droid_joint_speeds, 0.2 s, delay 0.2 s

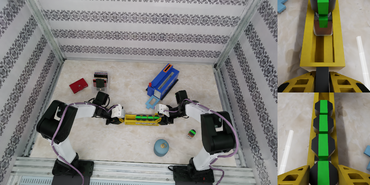R joints 11 98 49 -28 -50 -75, 274 -119 66, -1 78 -63, 100 3 3, 30. L joints -21 103 45 -9 46 60, 272 80 30, 1 -76 -65, -100 -1 -1, 12. Camera -121 -27 954, 53 2 -85, 5 -100 1

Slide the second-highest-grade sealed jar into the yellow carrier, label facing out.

[0.12, 0.01, 0.00, 0.14, 0.03, 0.17, 1.00, 0.04, 0.00, -0.04, 0.08, 0.07, 0.02, 1.00]
